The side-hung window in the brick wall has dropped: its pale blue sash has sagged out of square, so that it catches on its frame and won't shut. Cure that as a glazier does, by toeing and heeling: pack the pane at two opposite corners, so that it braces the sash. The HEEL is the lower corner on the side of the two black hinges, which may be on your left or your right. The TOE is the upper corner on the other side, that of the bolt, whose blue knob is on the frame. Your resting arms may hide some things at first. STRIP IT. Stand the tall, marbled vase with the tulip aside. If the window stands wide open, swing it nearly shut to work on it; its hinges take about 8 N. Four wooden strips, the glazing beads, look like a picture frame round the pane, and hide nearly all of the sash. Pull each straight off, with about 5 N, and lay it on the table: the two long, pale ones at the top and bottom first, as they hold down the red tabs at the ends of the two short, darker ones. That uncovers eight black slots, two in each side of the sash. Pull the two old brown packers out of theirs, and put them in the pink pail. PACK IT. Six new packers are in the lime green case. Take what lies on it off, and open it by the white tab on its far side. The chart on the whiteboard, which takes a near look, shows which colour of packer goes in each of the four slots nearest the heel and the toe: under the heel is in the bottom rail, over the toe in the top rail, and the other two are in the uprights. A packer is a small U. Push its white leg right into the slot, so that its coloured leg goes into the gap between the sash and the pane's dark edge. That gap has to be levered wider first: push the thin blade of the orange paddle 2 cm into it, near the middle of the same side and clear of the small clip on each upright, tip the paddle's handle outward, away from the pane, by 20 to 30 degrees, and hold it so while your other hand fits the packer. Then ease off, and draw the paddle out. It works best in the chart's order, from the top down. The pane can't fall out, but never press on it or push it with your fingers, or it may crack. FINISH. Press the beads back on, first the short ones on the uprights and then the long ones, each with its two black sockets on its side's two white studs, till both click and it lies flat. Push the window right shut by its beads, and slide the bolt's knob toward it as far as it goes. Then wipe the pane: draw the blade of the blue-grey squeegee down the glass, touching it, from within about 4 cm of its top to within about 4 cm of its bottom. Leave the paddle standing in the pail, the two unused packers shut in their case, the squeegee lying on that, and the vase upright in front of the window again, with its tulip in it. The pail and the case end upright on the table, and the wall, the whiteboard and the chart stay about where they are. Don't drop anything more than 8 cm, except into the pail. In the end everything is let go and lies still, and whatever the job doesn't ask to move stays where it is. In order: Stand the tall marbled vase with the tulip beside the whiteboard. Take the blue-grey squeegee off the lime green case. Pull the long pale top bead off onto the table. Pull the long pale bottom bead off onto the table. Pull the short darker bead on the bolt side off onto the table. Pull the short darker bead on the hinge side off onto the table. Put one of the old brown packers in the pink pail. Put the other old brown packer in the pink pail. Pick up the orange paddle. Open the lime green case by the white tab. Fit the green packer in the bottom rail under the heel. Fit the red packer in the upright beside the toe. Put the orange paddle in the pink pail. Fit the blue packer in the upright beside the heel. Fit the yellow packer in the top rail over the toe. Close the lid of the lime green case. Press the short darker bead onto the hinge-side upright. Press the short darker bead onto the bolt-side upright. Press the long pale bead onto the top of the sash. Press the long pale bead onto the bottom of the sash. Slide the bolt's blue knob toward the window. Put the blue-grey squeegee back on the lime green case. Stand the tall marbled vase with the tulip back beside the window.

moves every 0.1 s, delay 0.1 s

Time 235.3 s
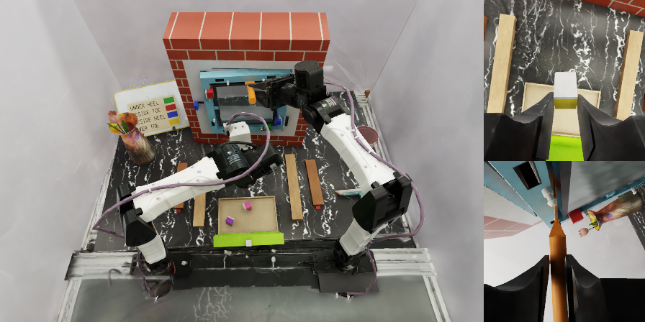C559 R508644398435535568502590456018 L499679354492564577598493516024

R502497501 L482459539525501504490
R502497501 L482456540526500504490
R502497501 L482452542527500504490
R502497501 L484455539525500504490
R502497501 L483453541526500503490
